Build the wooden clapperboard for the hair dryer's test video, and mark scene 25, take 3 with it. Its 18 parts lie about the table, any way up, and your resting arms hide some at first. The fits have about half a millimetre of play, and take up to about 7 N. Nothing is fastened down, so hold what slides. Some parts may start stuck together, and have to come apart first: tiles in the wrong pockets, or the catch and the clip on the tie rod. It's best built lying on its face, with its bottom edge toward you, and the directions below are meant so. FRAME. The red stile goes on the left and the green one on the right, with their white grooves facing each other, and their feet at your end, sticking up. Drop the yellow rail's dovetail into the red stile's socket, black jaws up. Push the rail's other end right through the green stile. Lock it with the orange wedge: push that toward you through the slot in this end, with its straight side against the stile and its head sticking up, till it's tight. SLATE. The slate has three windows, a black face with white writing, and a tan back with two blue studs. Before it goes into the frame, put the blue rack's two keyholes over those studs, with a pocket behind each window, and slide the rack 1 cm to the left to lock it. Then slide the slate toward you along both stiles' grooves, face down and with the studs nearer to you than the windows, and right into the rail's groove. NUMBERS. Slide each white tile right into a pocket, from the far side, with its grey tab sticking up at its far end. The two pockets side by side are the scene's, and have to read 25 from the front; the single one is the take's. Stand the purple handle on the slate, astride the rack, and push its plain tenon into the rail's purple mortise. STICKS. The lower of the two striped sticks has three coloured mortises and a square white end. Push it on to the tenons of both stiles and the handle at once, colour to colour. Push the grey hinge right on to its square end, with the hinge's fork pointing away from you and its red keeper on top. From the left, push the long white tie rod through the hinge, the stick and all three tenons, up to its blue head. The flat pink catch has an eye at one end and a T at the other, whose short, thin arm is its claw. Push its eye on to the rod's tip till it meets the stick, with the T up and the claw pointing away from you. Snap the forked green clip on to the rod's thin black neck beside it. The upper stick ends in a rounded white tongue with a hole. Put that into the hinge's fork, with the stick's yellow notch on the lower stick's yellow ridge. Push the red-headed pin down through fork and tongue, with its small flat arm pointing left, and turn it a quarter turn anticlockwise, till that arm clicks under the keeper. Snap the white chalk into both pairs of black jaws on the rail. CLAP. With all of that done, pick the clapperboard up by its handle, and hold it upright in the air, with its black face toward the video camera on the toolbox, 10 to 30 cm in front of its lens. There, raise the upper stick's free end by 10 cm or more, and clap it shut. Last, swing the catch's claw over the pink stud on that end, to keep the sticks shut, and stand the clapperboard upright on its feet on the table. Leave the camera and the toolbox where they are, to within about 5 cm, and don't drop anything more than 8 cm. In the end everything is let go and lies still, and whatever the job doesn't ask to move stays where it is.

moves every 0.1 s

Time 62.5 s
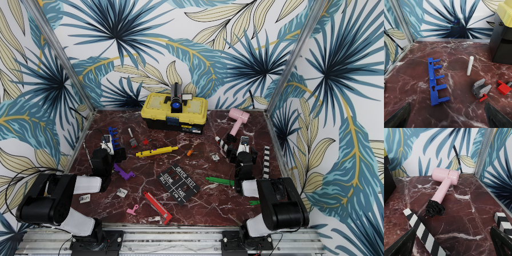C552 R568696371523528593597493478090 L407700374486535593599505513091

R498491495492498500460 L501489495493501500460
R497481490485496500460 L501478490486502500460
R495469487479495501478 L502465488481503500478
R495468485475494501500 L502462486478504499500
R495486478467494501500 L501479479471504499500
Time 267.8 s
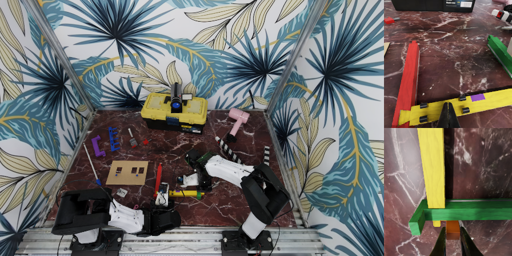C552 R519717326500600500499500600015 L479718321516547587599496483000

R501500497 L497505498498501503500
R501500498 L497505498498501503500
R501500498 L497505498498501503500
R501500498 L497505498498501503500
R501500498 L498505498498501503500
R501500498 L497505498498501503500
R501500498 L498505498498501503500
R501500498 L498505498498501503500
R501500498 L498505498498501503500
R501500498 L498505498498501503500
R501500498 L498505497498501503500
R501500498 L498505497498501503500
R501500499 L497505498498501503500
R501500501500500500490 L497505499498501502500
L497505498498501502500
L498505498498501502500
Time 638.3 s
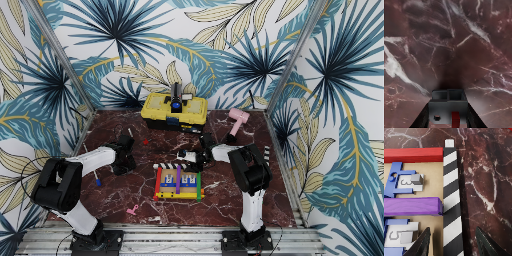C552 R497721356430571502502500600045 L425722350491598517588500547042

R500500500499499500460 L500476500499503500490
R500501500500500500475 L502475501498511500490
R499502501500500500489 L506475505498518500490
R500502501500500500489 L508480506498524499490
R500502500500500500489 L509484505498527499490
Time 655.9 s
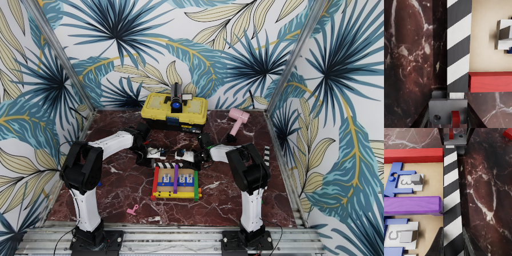C552 R493720357427568502501499600021 L454720359524597499500499400042

R510503496499500497490 L484501500501498506490
R510503496499500497490 L484501500501498506490
R510503496499500497490 L483501500501498506490
R510503496499500497490 L483501500501498506490
R510503496499500497490 L484501500501499505490
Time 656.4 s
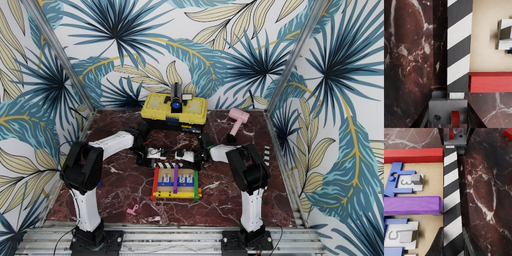C552 R493721357427568502501499600022 L454721359523597499500499400042

R509503496499500497490 L487500499501499505490
R509502496498500497490 L489499499501499504490
R509502496498500497490 L491498499
R508502496498500497490 L491497499
R508501496498500498490 L492497500
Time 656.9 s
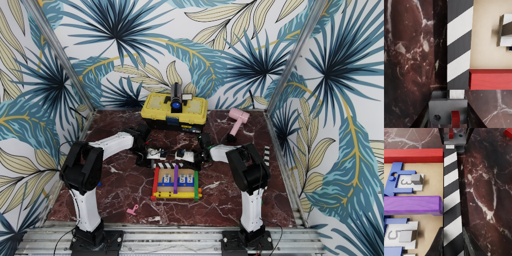C552 R494721357427569502501498600022 L453721359522597500500500400042

R508502496498500498490 L492497500
R508502496498500498490 L493497500
R508502496498500497490 L494498500
R508502496498501498490 L498498501
R507501497497501498490 L507498500500502497490
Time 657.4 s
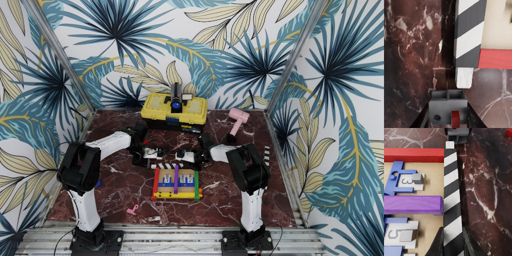C552 R494721356428569501499497600022 L447721360515599502503501400042

R507501497497502498490 L514500498499503495490
R506501497497502498490 L513500498499503495490
R506501498497502498490 L511500498499502495490
R506501498497502498490 L510500499499502496490
R505501498497502498490 L507501499499501497490
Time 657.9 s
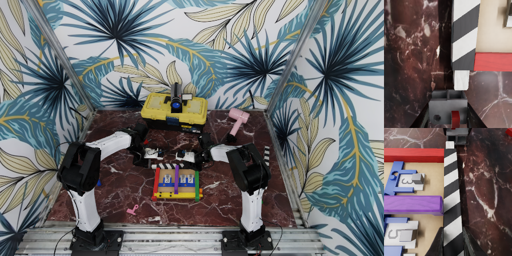C552 R495721356428569501499498600022 L449720359518598500502500400042

R504501498497502498490 L504501500
R504501498498502498490 L502501501
R504501498498502498490
R503501498 L500501502
R502501498 L500501502
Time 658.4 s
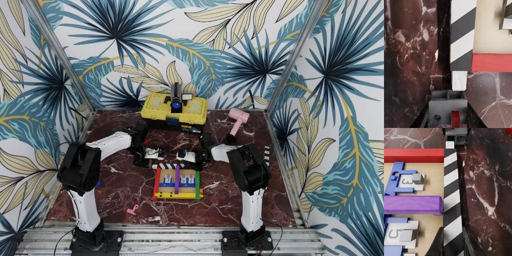C552 R495721356428569501500499600022 L450720359520598500501500400042

R501501499 L500501502
L500501501
L500502501
L499502500
L499502500
L499502500
hold
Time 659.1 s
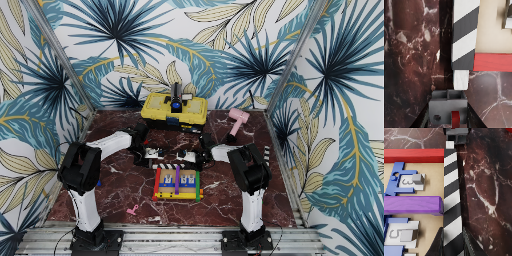C552 R496721356428570500501500600022 L450720359520598500501500400042

hold
R501501501
R501501501
R502501501 L501501499500500498490
R501501502 L502502497499500496490
R501501501 L503504495499499495490
L504505492498499493490
L503505491497500495490
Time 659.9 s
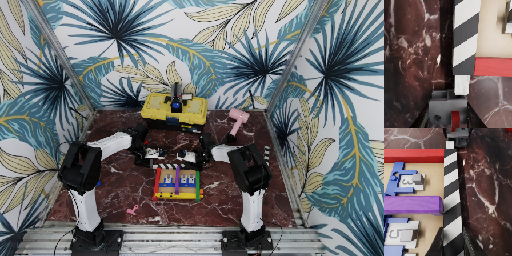C552 R496721356428570501501500600022 L452721359523597500501500400042

R501501501 L501503492498500496490
R501501501 L500501495498500497490
L500501495498500497490
L500501495498500497490
L500501495
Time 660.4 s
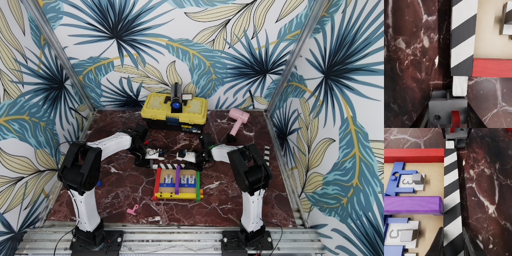C552 R496721356429570501501500600022 L452721359525597499501499400042

L500501495
L500501495
L500500497
hold
hold
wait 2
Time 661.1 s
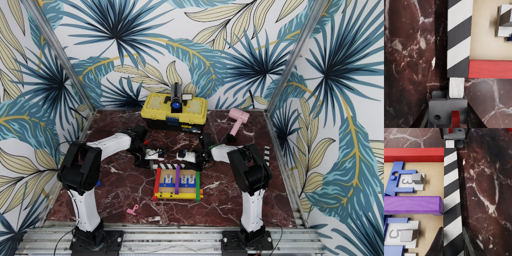C552 R496721356429570501501500600022 L452722358527596498501498400042

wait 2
L501499499
L503499500500500501490
L505499500
L506499501501499502490
L505499501
L505499502
L504499502
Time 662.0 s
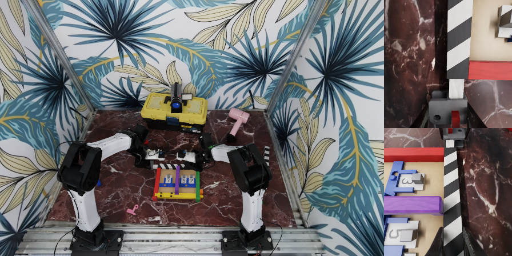C552 R496721356429570501501500600022 L453722358526596499501498400042

L504499501
L504499501
L504499501
L503499501
L503499501
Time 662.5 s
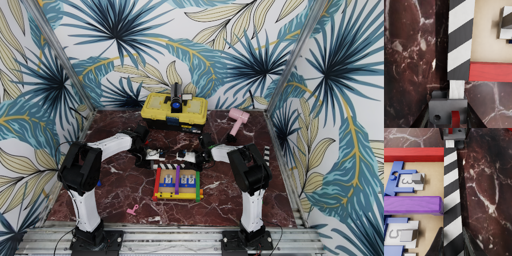C552 R496721356429570501501500600022 L453722358525597499502499400042

L502499502
L502499501
L502499501
hold
hold
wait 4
